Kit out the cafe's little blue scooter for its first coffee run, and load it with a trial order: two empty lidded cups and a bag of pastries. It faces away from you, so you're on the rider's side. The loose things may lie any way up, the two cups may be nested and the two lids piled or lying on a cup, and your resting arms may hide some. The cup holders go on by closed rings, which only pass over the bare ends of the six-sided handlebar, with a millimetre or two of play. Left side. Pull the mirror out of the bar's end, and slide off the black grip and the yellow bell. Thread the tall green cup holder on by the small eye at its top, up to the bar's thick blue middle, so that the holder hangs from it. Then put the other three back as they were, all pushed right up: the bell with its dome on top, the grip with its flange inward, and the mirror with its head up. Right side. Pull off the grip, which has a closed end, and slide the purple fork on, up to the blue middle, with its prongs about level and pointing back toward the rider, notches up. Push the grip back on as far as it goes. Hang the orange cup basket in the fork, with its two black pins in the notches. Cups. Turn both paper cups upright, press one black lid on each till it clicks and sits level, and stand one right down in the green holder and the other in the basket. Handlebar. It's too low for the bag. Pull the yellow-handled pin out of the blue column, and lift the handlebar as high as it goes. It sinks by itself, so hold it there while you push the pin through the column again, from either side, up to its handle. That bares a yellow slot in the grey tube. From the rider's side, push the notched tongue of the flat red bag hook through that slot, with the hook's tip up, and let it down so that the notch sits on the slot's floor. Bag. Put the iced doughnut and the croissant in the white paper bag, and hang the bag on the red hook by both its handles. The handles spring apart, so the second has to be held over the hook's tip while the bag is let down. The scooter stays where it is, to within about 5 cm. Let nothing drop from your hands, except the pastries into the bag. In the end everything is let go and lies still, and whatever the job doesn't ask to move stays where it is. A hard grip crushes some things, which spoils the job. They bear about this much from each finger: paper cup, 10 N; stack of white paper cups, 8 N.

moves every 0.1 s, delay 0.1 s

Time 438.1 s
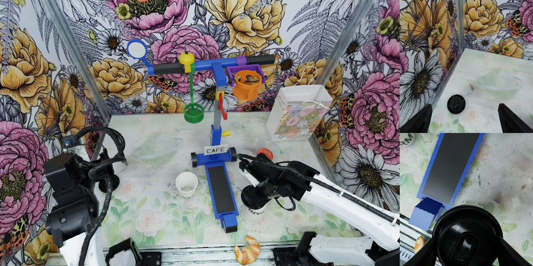C551 R549683323485596525581497558069 L419639334468542585594500535082

R454496513500485504500
R453497513500485504500
R453498512500484503500
R454498510500484503500
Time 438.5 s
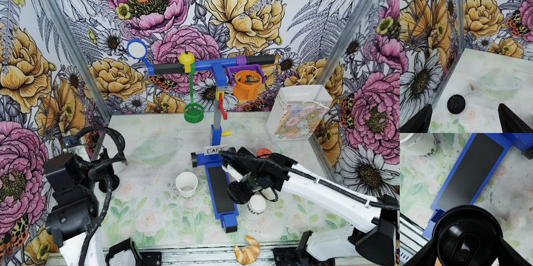C551 R535682328482596523573497568069 L419639334468542585594500535082

R453498510499484503500
R455498510499484503500
R457498509499485503500
R470500504498488502500
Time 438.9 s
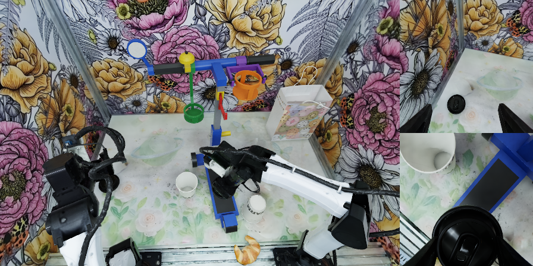C551 R521681332478595521563498577069 L419639334468542585594500535082

R475501501498489502500
R479501500498490501500
R479502500497491501500
R482503499497491500500
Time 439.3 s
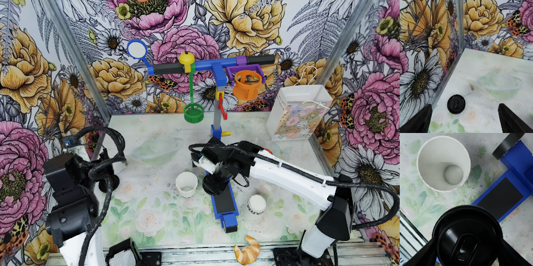C551 R514680334475595519557499582069 L419639334468542585594500535082

R486504498497492500500
R488503497497493500500
R489503496497494500500
R488503496497494500500
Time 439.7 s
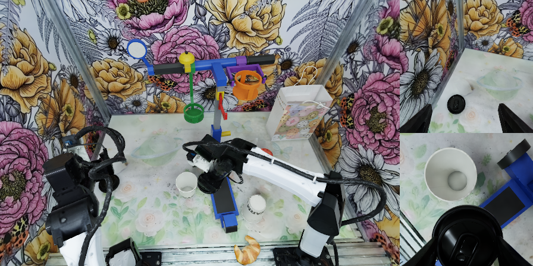C551 R510680336474595518553499585069 L419639334468542585594500535082

R489504496497494500500
R490504496497495500500
R493504496497496500500
R496504495497496500500
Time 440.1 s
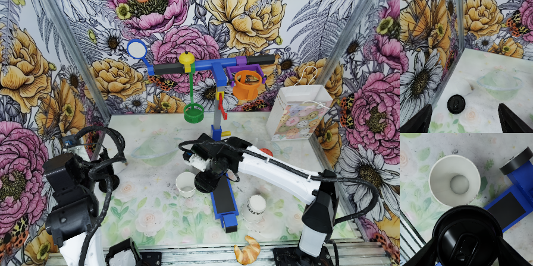C551 R508680336474595517551499586069 L419639334468542585594500535082

R497504495497497500500
R497504494497497500500
R497504495497497500500
R497504495497497500500
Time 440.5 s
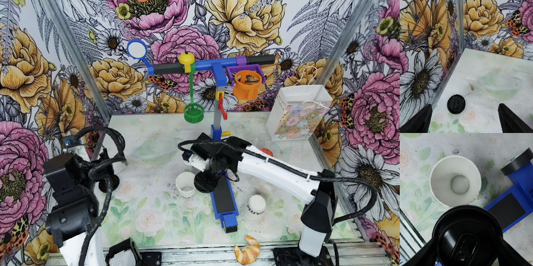C551 R508680336474595516550499586069 L419639334468542585594500535082

R498504496498498500500
R498502497
R499501498
hold
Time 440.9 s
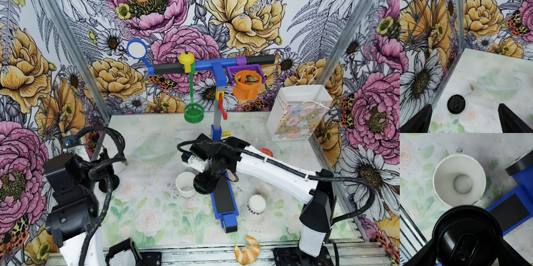C551 R507681335473595514549501587069 L419639334468542585594500535082

hold
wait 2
R487502506
R474504511
R472503511
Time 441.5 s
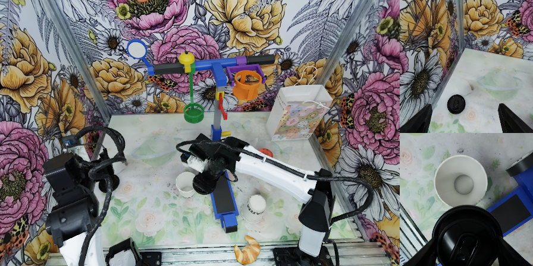C551 R504681336473595514548501588069 L419639334468542585594500535082

R474503509
R481501507
R481499509
R484500508
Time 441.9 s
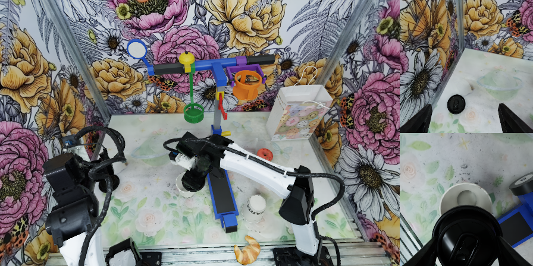C551 R494682339472595514546501589069 L419639334468542585594500535082

R491502505499502498500
R496504503499503498500
R499507501499503498500
R498508501499503498500
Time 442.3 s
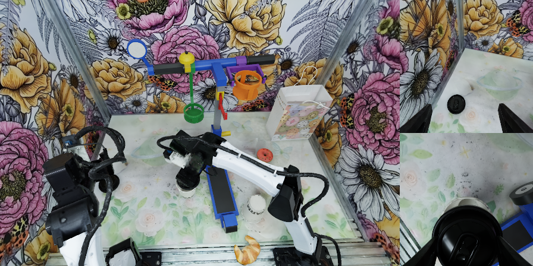C551 R491683340473595513546501589069 L419639334468542585594500535082

R497509502
R496509503
R496508504
R496505504
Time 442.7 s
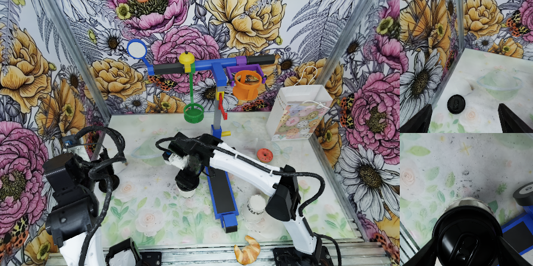C551 R491686340475596512546501589069 L419639334468542585594500535082

R496502504
R496500504501502502500
R496500504501502502500
R497500504501502502500
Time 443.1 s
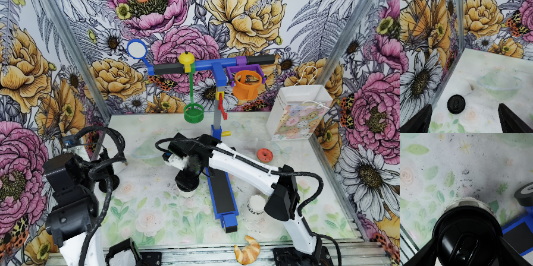C551 R490687340475596512546501589069 L419639334468542585594500535082

R497500503
R498500502
hold
hold
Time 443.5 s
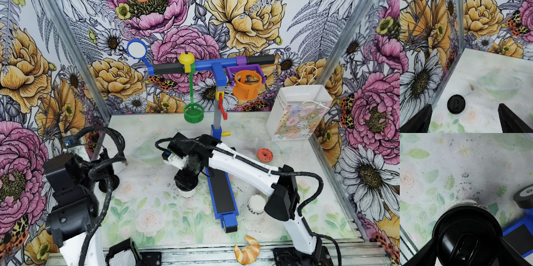C551 R489687341473595513547502588069 L419639334468542585594500535082

hold
R502501500
R502502500
hold
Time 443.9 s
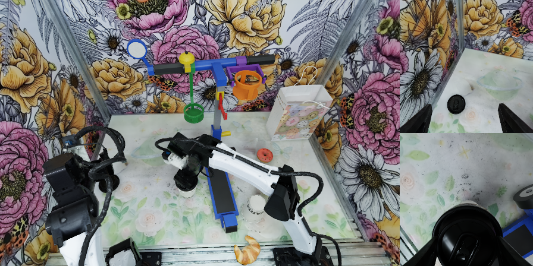C551 R489687341473596513548502588069 L419639334468542585594500535082

hold
hold
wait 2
R501507500
R501515500500500499500
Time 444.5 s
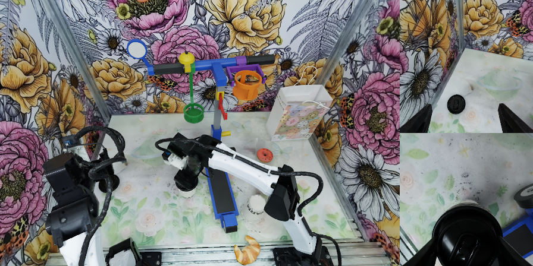C551 R489688341474596512548502588069 L419639334468542585594500535082

R504519499499500497500
R506516497499500496500
R509518495497500495500
R510522494496500493500
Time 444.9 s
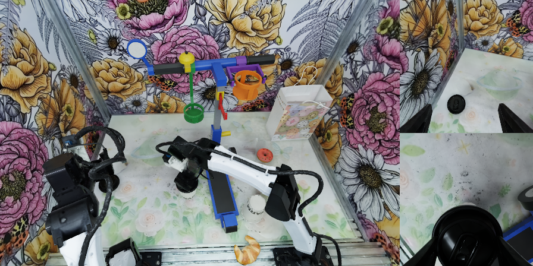C551 R489692341474596512548502588069 L419639334468542585594500535082

R511525494496500492500
R511525494495500492500
R512527493495500491500
R513530493494500490500
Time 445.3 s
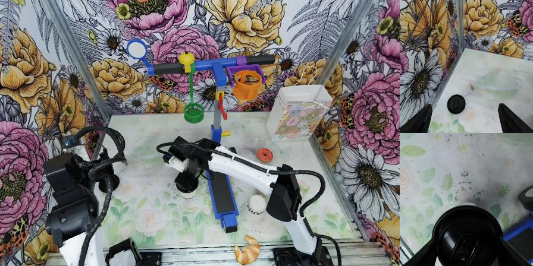C551 R490692341473596513548502588069 L419639334468542585594500535082

R514533492494500489500
R515535491494500489500
R516538491493500488500
R516538491493500488500
R516537491493500487500
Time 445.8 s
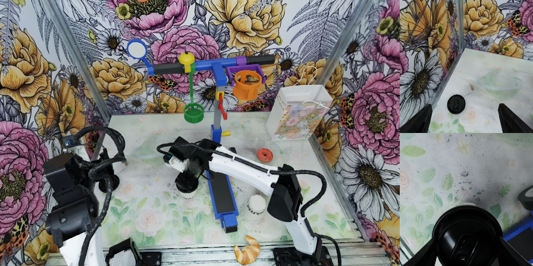C551 R490692341473595513548502588069 L419639334468542585594500535082

R516537491493500487500
R516537491493500487500
R516537491493500487500
R516537491493500487500
R516537491493500487500
R516537491493500487500
R513531493494500490500 L512510501499503501500
R510525494495500492500 L523520502499506503500
R508519495496500494500 L532530502498508504500
R508519495496500494500 L519525502498503503500
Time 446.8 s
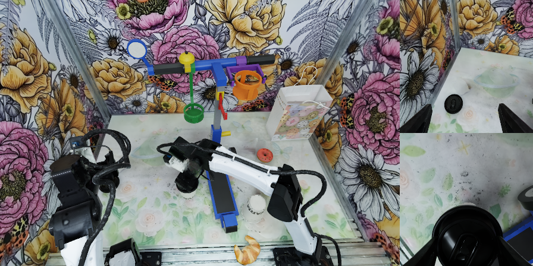C551 R490692341473595513548502588069 L426643335475543587596503526082

R506513497497500496500 L515522502500501502500
R503507498499500498500 L516522502501501502500
R501501499500500500500 L526529500501504502500
R501501500 L517520500
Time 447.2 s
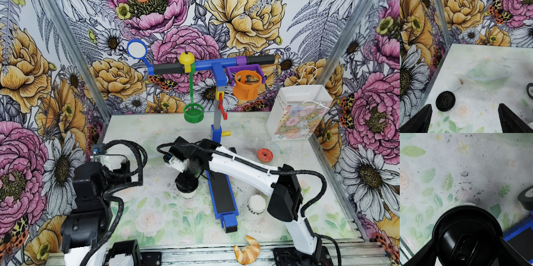C551 R490692341473595513548502588069 L435651335481544588598506518082

R501502499500500499526 L515519499502499501500
R501502499500500499526 L516520498503499500500
R501501499500500499515 L526528497502503500500
L515521498
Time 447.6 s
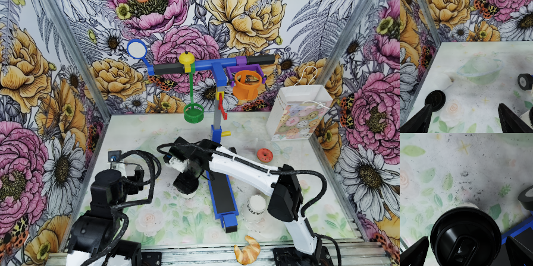C551 R490692340473595513548502588094 L444658334488543589599508510082

R504489498 L514519497503498499500
R508477496 L517519495504498497500
R512466495 L527526493504502497500
R509467496 L514519495502498497500
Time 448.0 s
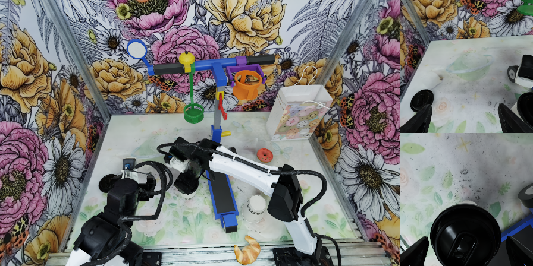C551 R491690340474596512548502588093 L453665332495542591600507502082

R521470496502504502500 L513517495503496496505
R534473496502507502500 L517516493504496494505
R543471496503510503500 L528524490504500494500
R529472502504508505500 L516519493503497495500
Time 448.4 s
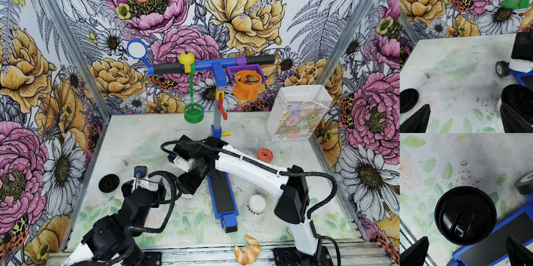C551 R499685337476596513551501586093 L463671330503540591600503496086

R528477505506509505500 L514515494504494494500
R531484504506510505500 L519513493506493493500
R541487502505512504500 L530518490506496492500
R529483505505510505500 L518515494505494494500
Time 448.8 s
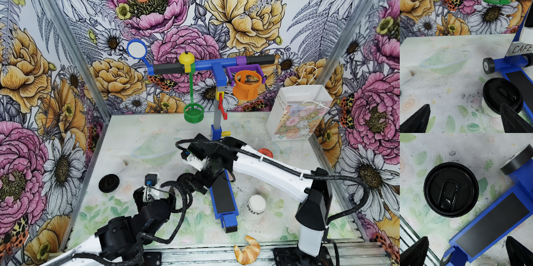C551 R510683336477596517559500581093 L473676327507538592600498493086

R527479507507511506500 L515512497507491494505
R530482506507511506500 L519510498510489493505
R541486503506513504500 L530516495511490494500
R545483505507514505500 L528524499512488497500
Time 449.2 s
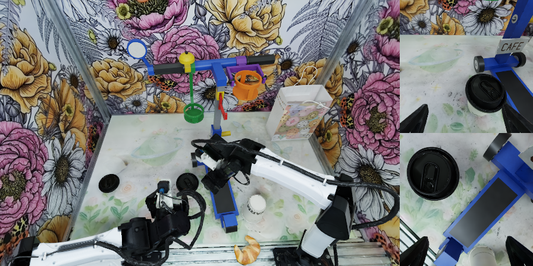C551 R521680337476594523567499574093 L482681325504534594600496497091

R544480505508514505500 L522525504514486496500
R543482504507514505500 L520523507515486496500
R544484504507514505500 L515524509515487496500
R544486503506514504500 L511526511515487498500
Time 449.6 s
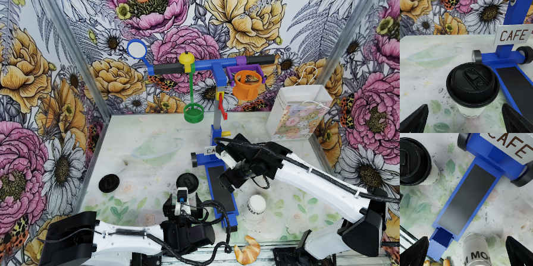C551 R535675338476592532577498564093 L490694327492526596600503507091

R545486503506513504500 L508526512515488499500
R544485502506513504500 L505514509512491498500
R546487501506513503500 L500501505510494497500
R546488500506513502500 L498490502508496496500
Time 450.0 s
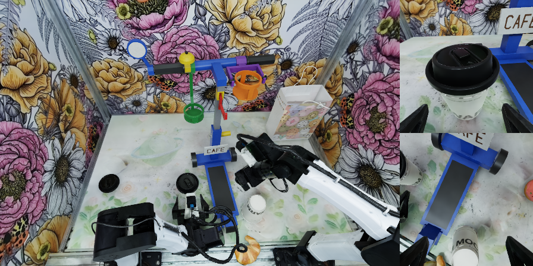C551 R550672339478589540585498552093 L493702330485518597599502515091

R546489499505513502500 L496491501506497499500
R547490498505512501500 L494494500504497502500
R547491497504511501500 L494495500504497503500
R546491495504510501500 L494497500503498503500
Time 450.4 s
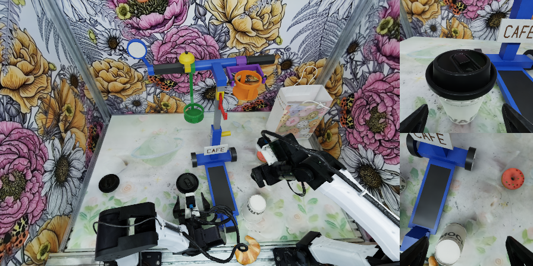C551 R565669340482586548593498537093 L494700330484515598599497517091

R545491494503509501500 L494500500502499504500
R540492494503507501500 L495502499500500504500
R527495494502503501500 L495503499500500504500
R521496494501501501500 L497503499499500503500
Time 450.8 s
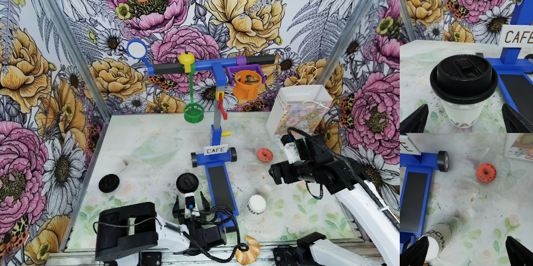C551 R580666340489583554597498523093 L493699330483513598598498518091

R517497495501500501500 L497503500
R517496495501501501500 L498503500
R514496495502500501500
R511496495501499501500
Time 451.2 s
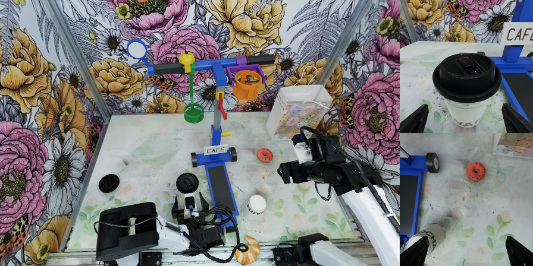C551 R586665340491583556598499518093 L492700330482513598598501518091

R508497496501499501500
R507497496
R506497496501499501500
R506496496
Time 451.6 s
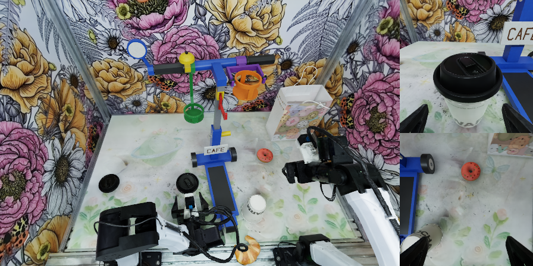C551 R590665340492582556599499516093 L492700330482513598598501518091

R506496496502499501500
R503496497
R500496497
R498497498501497500500
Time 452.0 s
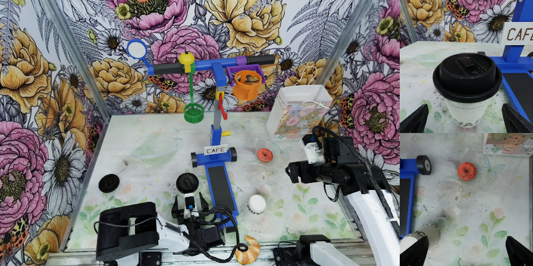C551 R592664340492582557599500514093 L492700330482513598598501518091

R498498498
R498498498
R498498498
R498498498
